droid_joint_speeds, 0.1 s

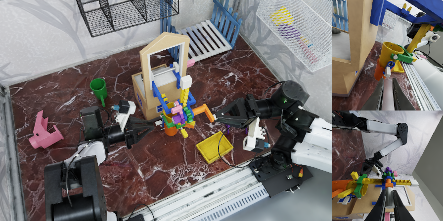R joints 27 31 17 22 -53 -90, 136 -85 279, 17 98 9, -13 -7 99, 15. L joints -11 90 36 13 80 20, 253 85 148, -7 -99 -12, -94 2 35, 19. Camera -105 181 857, 47 -21 -86, -40 -92 0

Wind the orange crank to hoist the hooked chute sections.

[-0.16, 0.34, 0.09, 0.36, -0.32, -0.01, 1.00, 0.00, 0.00, 0.00, 0.00, 0.00, 0.00, 0.79]
